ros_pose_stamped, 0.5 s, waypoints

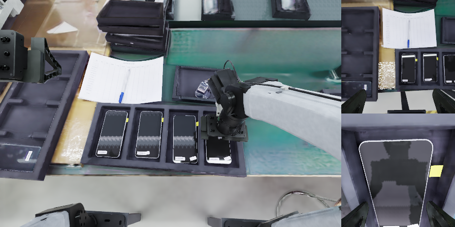R 266 -131 31, 3 1 -100, -2 -100 -1, 82. L 270 271 321, 47 -1 -88, 0 -100 1, 92. Camera 54 2 572, 47 4 -88, 5 -100 -2
right_pose: {position: {x: 0.2660, y: -0.1312, z: 0.0309}, orientation: {x: -1.000, y: 0.011, z: -0.014, w: 0.005}}
right_gripper: {position: 0.0822}
left_pose: {position: {x: 0.2699, y: 0.2715, z: 0.3205}, orientation: {x: 0.970, y: 0.000, z: 0.243, w: 0.006}}
left_gripper: {position: 0.0922}

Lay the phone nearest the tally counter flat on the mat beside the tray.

right_pose: {position: {x: 0.2614, y: -0.1336, z: 0.0182}, orientation: {x: -1.000, y: 0.011, z: 0.008, w: -0.006}}
right_gripper: {position: 0.0825}
